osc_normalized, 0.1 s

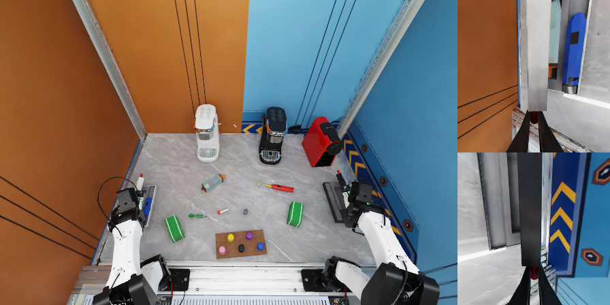R 200 -447 94, 23 -52 -82, 1 -85 53, 11. L 175 459 91, 23 52 -82, 2 -85 -53, 12. Camera -123 59 877, 64 1 -76, 1 -100 0

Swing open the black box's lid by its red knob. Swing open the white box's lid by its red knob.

[-0.002, -0.003, 0.001, 0.000, 0.000, 0.000, 1.00, -0.003, 0.003, 0.002, 0.002, 0.004, 0.003, 1.00]
